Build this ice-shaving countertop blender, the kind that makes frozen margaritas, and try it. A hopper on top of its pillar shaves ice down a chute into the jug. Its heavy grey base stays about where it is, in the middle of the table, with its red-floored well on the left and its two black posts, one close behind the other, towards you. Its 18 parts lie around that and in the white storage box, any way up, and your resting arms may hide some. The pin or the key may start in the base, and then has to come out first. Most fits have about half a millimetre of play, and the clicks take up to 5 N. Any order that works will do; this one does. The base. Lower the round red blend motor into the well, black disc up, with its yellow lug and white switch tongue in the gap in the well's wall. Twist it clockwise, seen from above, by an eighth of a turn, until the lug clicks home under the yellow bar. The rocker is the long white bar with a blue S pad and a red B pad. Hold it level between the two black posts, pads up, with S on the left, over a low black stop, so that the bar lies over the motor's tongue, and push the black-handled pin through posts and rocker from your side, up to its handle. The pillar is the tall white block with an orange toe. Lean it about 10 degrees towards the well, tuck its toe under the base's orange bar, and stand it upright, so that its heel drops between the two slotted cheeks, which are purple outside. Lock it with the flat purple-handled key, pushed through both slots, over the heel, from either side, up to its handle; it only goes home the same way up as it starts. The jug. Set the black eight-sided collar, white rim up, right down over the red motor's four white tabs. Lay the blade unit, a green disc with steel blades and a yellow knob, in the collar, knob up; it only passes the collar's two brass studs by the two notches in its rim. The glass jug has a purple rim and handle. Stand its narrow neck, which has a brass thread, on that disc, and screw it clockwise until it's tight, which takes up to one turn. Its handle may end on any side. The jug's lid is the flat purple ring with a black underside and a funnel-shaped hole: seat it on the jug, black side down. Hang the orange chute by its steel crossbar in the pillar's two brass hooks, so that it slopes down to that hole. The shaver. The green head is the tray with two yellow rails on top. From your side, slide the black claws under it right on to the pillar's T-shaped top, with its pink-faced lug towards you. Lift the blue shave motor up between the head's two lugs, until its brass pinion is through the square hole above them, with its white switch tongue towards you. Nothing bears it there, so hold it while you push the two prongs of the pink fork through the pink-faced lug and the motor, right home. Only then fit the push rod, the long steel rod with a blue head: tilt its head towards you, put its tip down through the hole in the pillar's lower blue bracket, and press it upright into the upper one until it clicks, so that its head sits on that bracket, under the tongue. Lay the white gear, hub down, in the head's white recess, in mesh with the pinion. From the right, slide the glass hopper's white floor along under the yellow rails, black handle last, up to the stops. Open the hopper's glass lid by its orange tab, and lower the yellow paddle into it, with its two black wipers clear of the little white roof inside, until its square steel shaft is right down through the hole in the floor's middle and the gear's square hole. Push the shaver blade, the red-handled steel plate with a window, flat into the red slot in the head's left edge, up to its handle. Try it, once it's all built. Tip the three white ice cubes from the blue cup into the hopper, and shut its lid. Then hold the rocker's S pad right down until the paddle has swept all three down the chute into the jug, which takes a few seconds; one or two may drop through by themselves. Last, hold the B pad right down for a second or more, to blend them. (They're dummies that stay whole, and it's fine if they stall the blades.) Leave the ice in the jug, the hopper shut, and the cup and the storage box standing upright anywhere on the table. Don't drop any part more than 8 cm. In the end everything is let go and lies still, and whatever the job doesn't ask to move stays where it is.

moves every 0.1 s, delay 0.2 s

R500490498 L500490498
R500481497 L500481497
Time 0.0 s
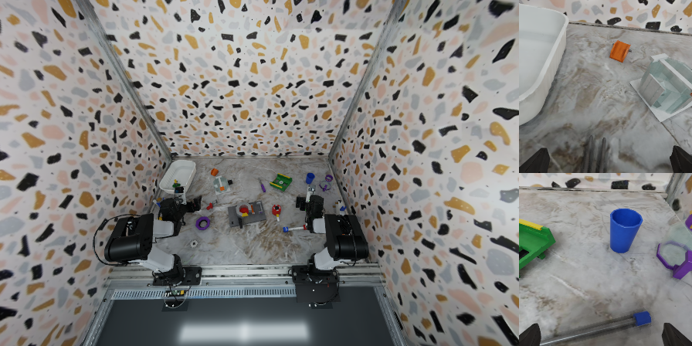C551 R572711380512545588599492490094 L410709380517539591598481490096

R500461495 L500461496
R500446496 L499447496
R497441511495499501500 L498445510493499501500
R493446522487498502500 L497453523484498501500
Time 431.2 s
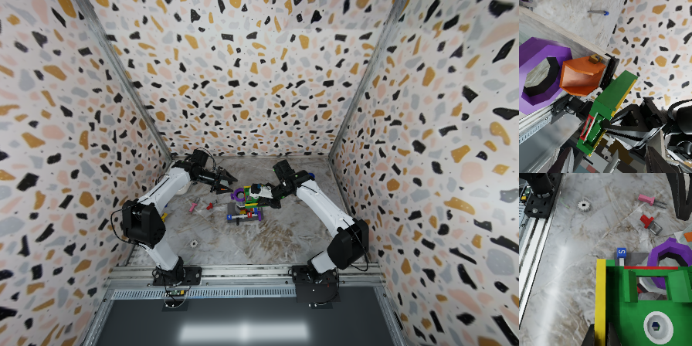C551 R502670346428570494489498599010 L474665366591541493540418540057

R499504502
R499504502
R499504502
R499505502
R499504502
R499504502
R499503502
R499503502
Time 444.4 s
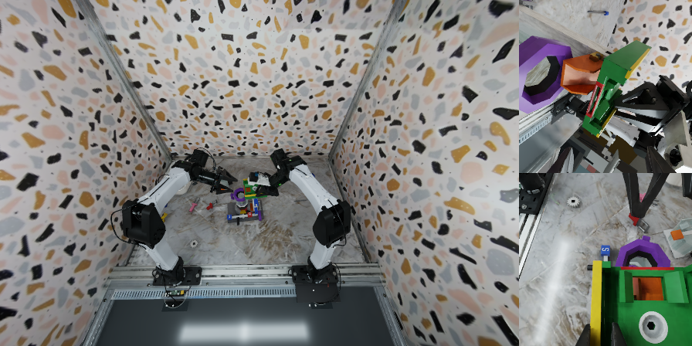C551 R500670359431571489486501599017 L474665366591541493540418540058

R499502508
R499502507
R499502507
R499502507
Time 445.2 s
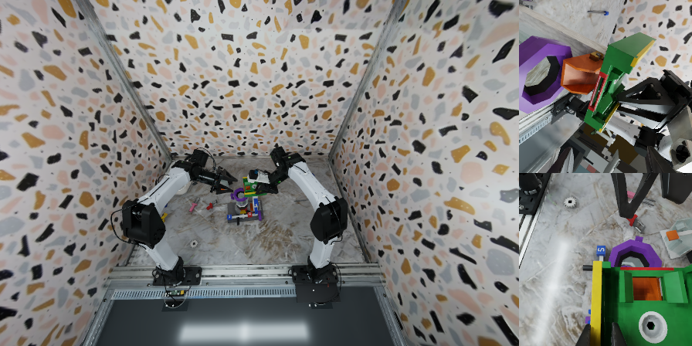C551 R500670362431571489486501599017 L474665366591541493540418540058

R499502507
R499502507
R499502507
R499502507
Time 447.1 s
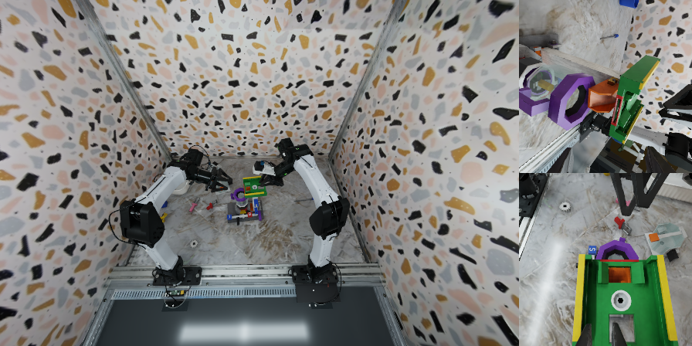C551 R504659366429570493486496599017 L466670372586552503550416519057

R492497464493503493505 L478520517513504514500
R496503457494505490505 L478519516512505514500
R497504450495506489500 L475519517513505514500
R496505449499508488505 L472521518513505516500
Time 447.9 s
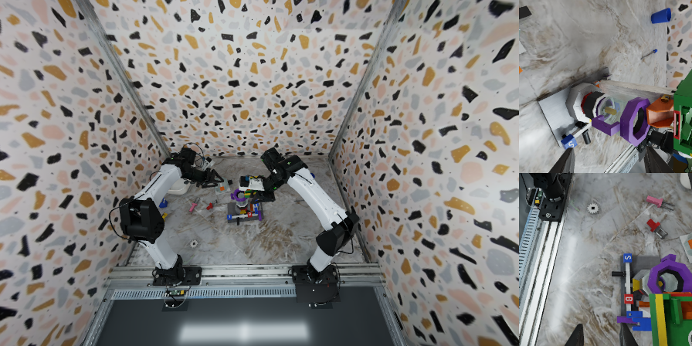C551 R495657342438578490487503599029 L452678380571569514570429490055

R501537490504525484508 L458525516513511522500
R501536496506527485505 L456525516513512523500
R502533503508529487507 L455525513512513524500
R502530506510530488505 L454524511511514525500
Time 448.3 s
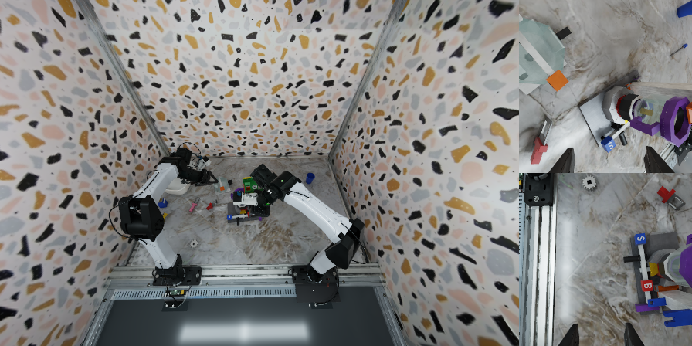C551 R494668334451587498502503600037 L442683384561577519579444476055

R503527508512530490500 L453522509509516525500
R503525508513530492500 L452522509508517525500
R504523508515530494500 L451521506506517525500
R504521508516529496500 L451521503504518525500
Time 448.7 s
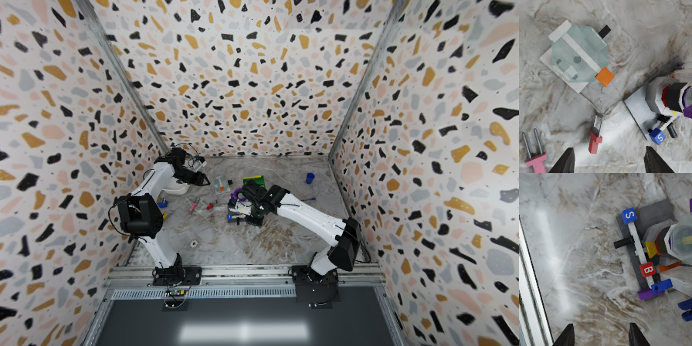C551 R492680333465593514525495597043 L430688387547586522584465459055

R504518508518529499500 L451520502503519525500
R504516508519529500500 L450519501502519525500
R505513507520528503500 L450518499500520524500
R505510507521527505500 L449517497498520524500
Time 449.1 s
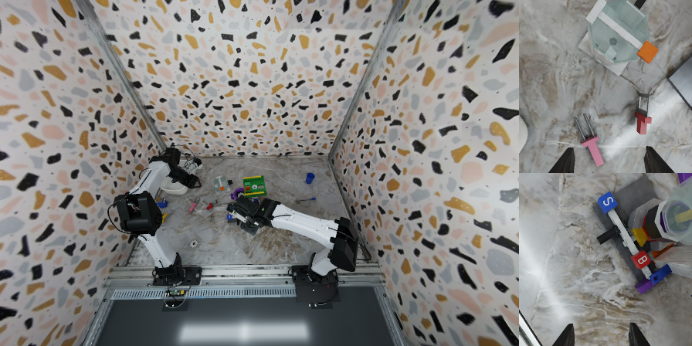C551 R491688332476592532545481587043 L417692388531592522582486444055

R506509506522526507500 L449515496496521523500
R506506505523526509500 L450515493495521523500
R506503504523524511500 L451514491493521522500
R506501504524523513500 L451513489492521522500
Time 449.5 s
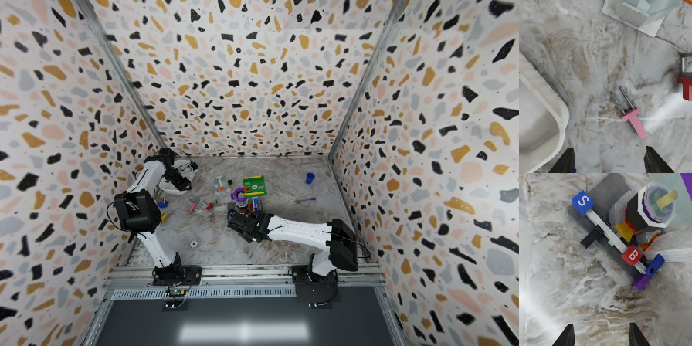C551 R491694331483584551562469572043 L403695388515597519571503430055

R507500504524522515500 L451512488490522521500
R508498503524521516500 L451511487489522520500
R508497504523519518500 L452509486487522519500
R508495505523518519500 L452509484486522519500
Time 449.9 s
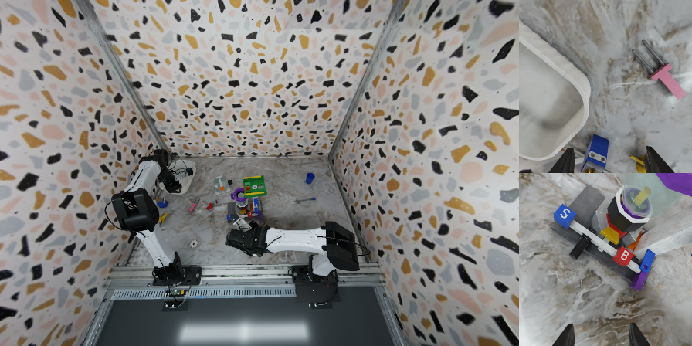C551 R491697329485572568577465554043 L390697385500599514554512417055

R508496509523517521500 L454508482484522518500
R508497511522516522500 L454507481483522517500
R510499519521515523500 L458515482484519514500
R511499525520515524500 L462522484485516512500
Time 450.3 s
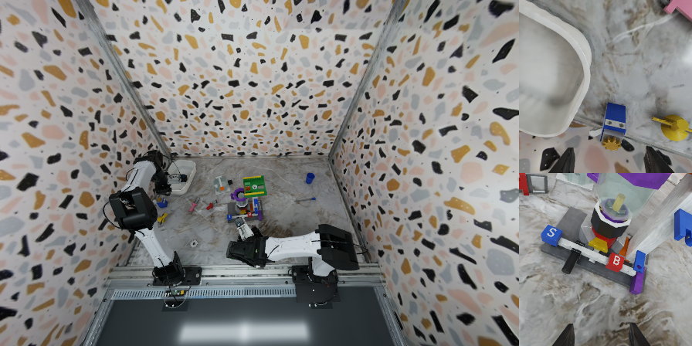C551 R491700329485557581588471537043 L377698382485599507534512407055

R513496534518514522500 L472528488488510508500
R516493542517513520500 L481531492491506505500
R517490543516511517500 L487530495493504503500
R511488529513507512500 L490522497495502503500
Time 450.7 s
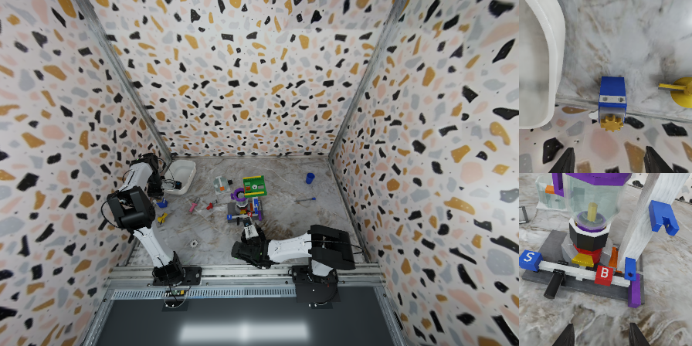C551 R494704337486543589596484523043 L368702378476597500520505402055

R507487524511505509500 L491516497496501502500
R506488522509504507500 L493512497496500502500
R509493522508504505500 L494511495495500502500
R510497519506503503500 L495510494495499501500
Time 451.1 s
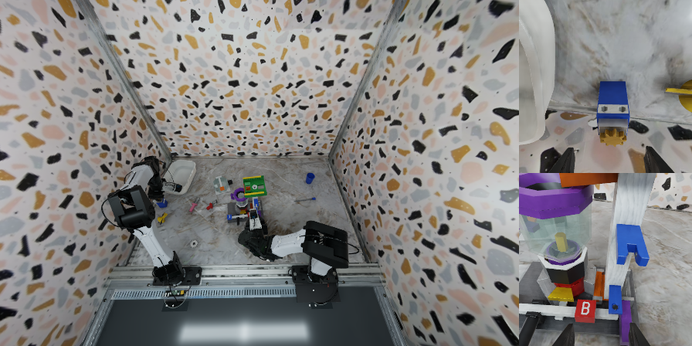C551 R497703347488533594599494515043 L367706379475597501517505402055

R507498512505501502500 L495511494495499501500
R504498509503500502500 L495510494495499501500
R504499507 L495511494495499501500
R504501506 L495511493494499501500
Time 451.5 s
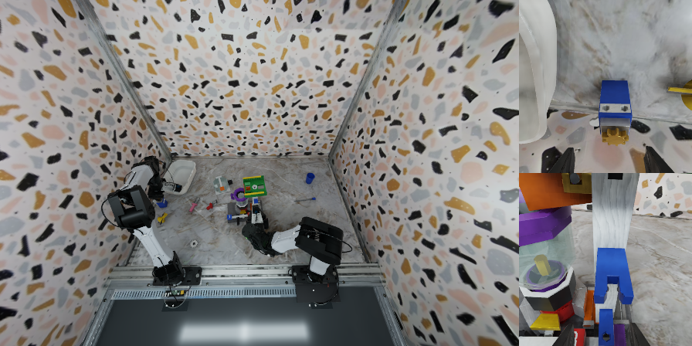C551 R499703354490528595599496512043 L367706379475597501517505402055

R503502506 L495511493494499501500
R503502506 L495511493494499501500
R503501507 L496511493494499501500
R502498504 L496511493494499501500
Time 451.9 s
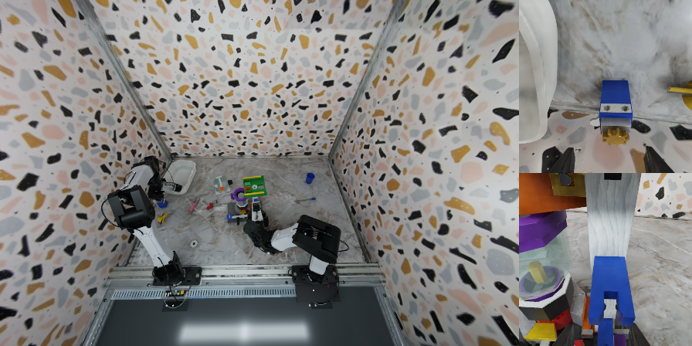C551 R499704357489528595599497512043 L367706379475597501517506402055

R501497501 L496509494495499501500
R501495499 L497506494496499501500
R501495499 L497505495496499501500
R502496499 L497505494496499501500
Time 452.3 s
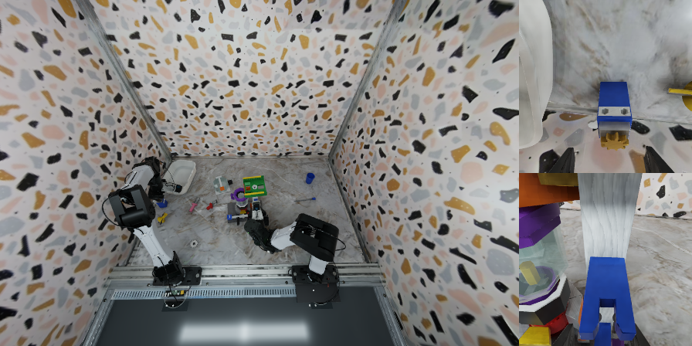C551 R499705359489528595599496513043 L366707379475597500517504402055

R502496499 L497505495496499500500
R502496499 L497506495496499500500
R502496499 L497505495496499500500
R502496499 L497505495497500501500
R502496499 L498505495497500501500
R502497499 L498505495497500501500
R502497499 L498504496497499501500
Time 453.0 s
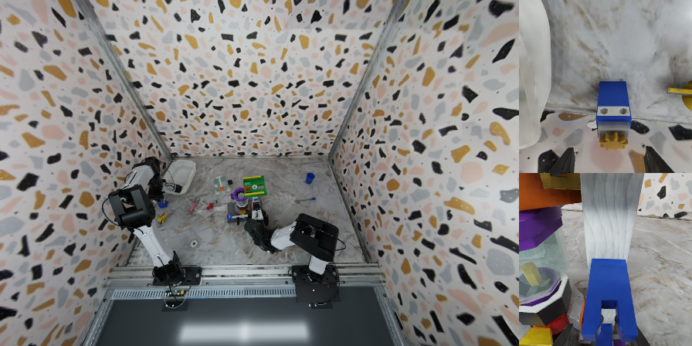C551 R499705359488528595599497513043 L366707378475597499517503402055

R502496499 L497503497
R502497499 L497503497
R502497499 L497503497
R502497499 L497503497
R502497499 L497503497
R502497499 L498503497
R503497499 L498502497
R503497500
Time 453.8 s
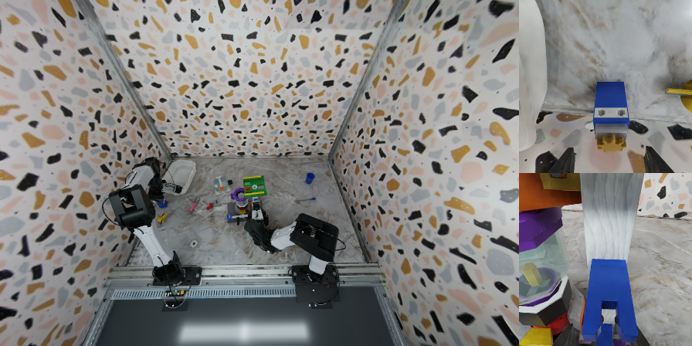C551 R499704359488528595599497513043 L366708378474597498517502401055

R503498500
R503498500
R503498500
R503498500
R503498499
R503498499
R503498500
R503498500
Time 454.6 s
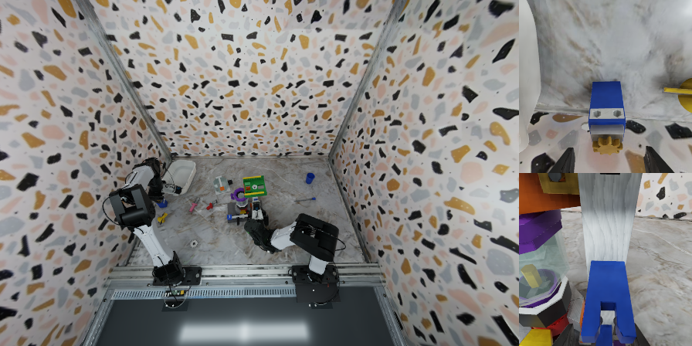C551 R499704359489527595599497513043 L365708377474596496517501402055

R502502503502502500500
R501505505502502501500
R501508507502502501500
R501507508502502501500
R500503510502502502500
R499501511502502502500
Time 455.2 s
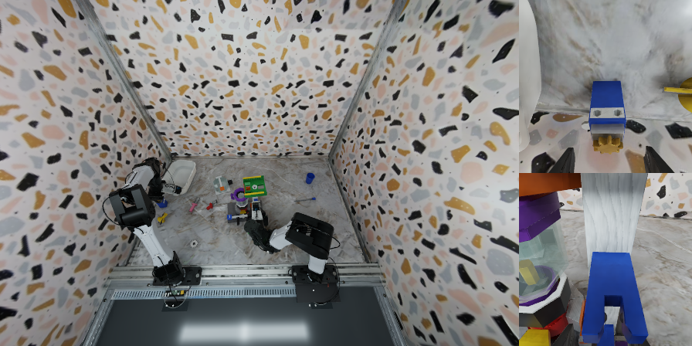C551 R499707360489527596599497512043 L365708377474596496517501402055

R498498509
R498498509
R498499508
R498501509
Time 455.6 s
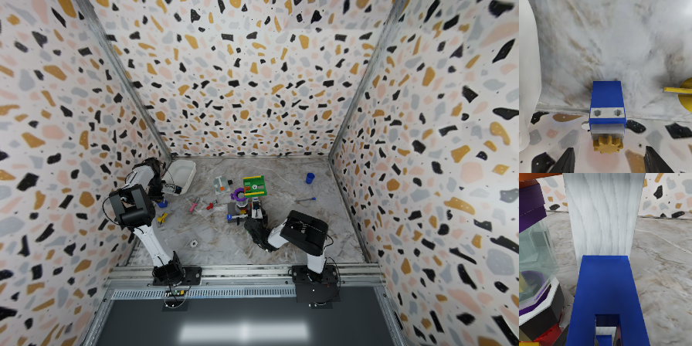C551 R499708362491525596599498510043 L365708377474596496517501402055

R497502509
R497502509
R497501506
R497501503
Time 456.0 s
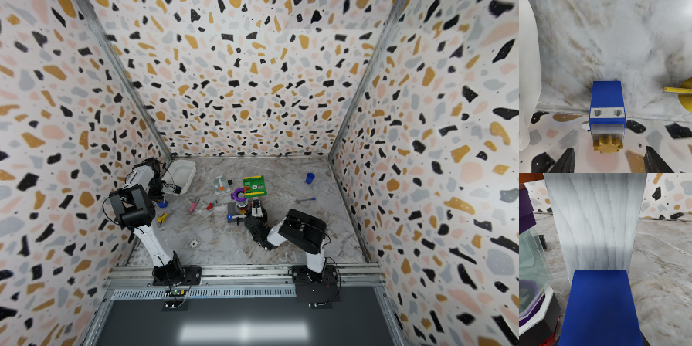C551 R499708365492525597600498509043 L365708377474596496518501402055

R496500501
R497500501
R497500501
R498501501
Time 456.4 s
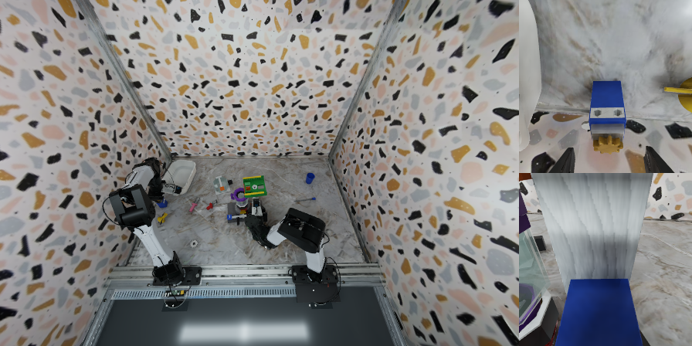C551 R499708366492524597600498509043 L365708377474596496518501402055

R498501501
R498501501
R498501501
R498501501
R498501501
R498501501
R498501501
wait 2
R499500500500499500460
R500500500500499500460
R500500500500500500477
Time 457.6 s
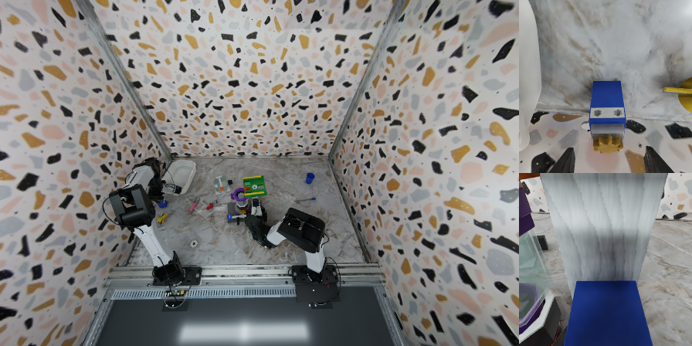C551 R498708366491525596600498510033 L365708377474596496518501402055

R499500499500499500476
R499500499500499500476
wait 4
R502503496499498499490
R505505493499496497490
R506505493499497497490
R507507491498496496490
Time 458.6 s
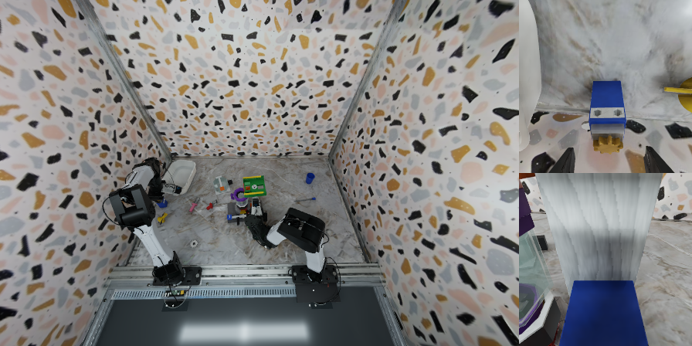C551 R498708366490525596599498510024 L365708377474596496518501402055

R508509490497496494490
R510511488497496493490
R511511486497495493490
R512511484496494493490
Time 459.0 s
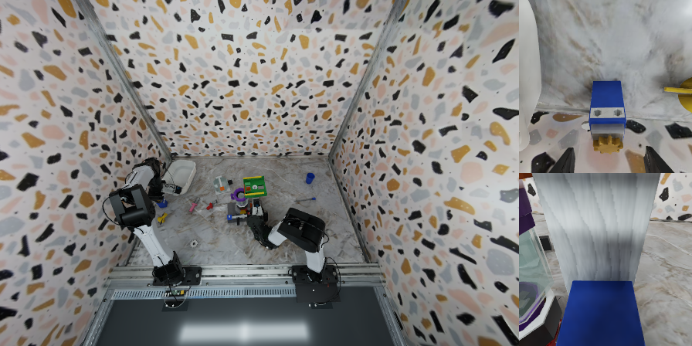C551 R499708366487524596599499513024 L365708377474596496518501402055

R512511484496494493490
R512511485496494494490
R510511488496496494490
R508511490496497494490
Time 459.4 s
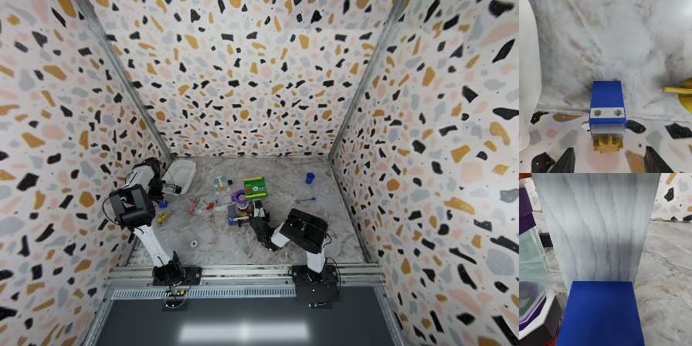C551 R500708364483524596598499518024 L365708377474596496518501402055

R508511491497498494490
R508511492497499493490
R509511492497499493490
R508511492497499494490
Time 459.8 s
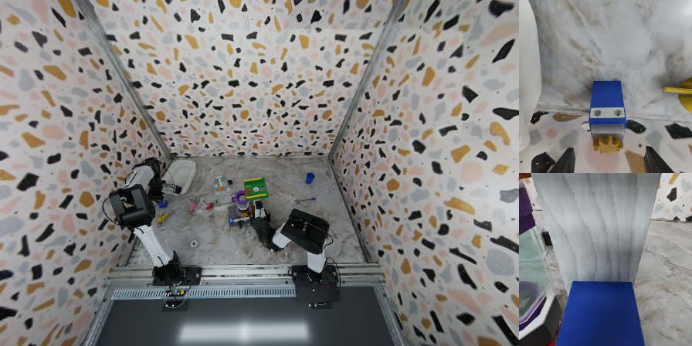C551 R500708363481524595598499520024 L365708377474596496518501402055

R508511492497499494490
R508511492497499494490
R505506496498500496490
R501501500500500499490
R501501500500500499518
R501501499500500499518
R500501499500500499516
R501502499
R501502499
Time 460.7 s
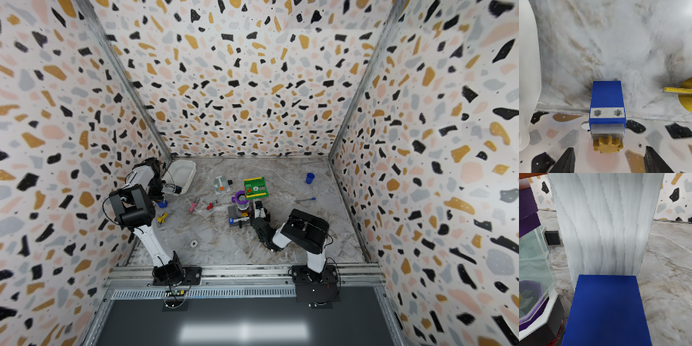C551 R500708363480524595598499521041 L365708377474596496518501402055

R501502499
R501501499
R502501499
R502501499
R502501500
R502501500
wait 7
R502501500
hold
hold
hold
hold
hold
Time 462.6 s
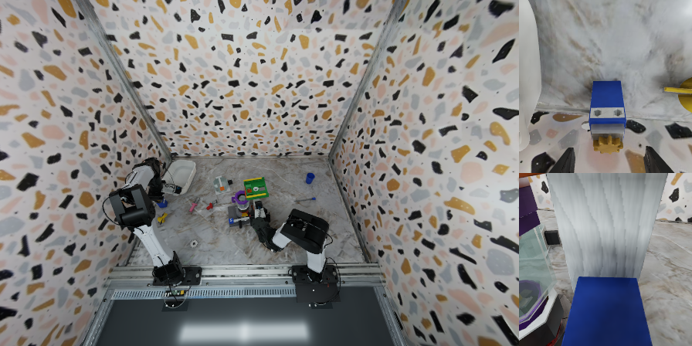C551 R500708363480524595598498521041 L365708377474596496518501402055

hold
L497505500501501493500
L494511500503500487500
L494516500503501487500
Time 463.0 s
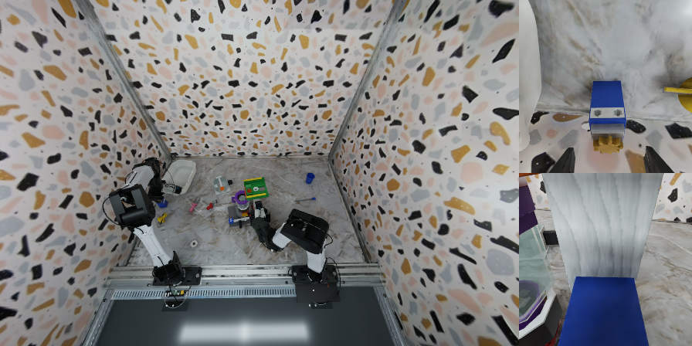C551 R500708363481524595598498520041 L365708377474596496518501402055

L498518500502502489500
L505515504502504492500
L507514504502504494500
L507514502501503495500
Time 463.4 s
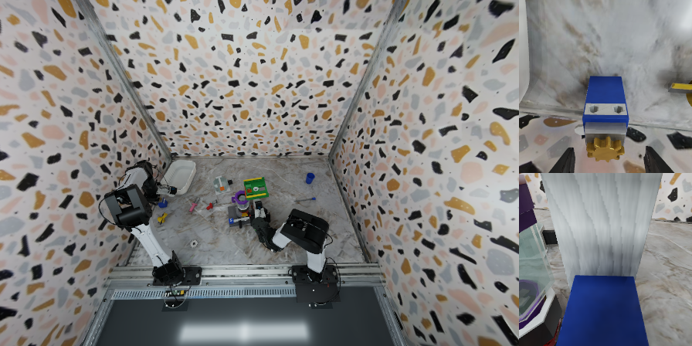C551 R500709363481524595598498520041 L361712376482598497521501402055

L506515500500503496500
L506513499500502497500
L505514499500502497500
L504514498500502497500
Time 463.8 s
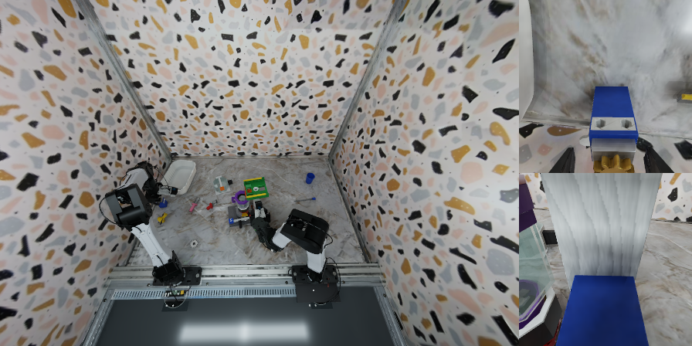C551 R500709363481524595598498520041 L361714377485599499519502402055

L504512499500502497500
L504510498499502497500
L504508498499501497500
L505506498
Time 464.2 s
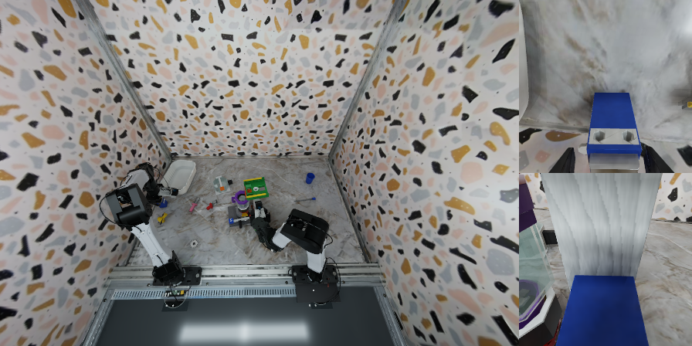C551 R500709363481524595598498520041 L361717377485599499519502402055

L505505498
L505505498
L505505498
L505505499
L505505498
L505505498
L505505498
L505504499
L505504499
L504504498
